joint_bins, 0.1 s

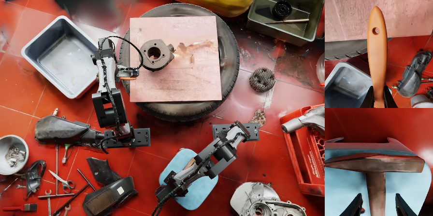R joints 126 126 69 -33 -1 -11, -211 37 136, -1 -1 -100, 68 73 -1, 50. L joints 8 92 63 -61 0 103, 272 289 292, 1 0 -100, -100 8 -1, 16. Camera -159 97 1549, 22 -1 -98, -5 -100 0

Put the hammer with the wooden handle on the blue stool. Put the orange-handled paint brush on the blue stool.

128 128 128 128 128 128 140 128 128 128 128 128 128 0
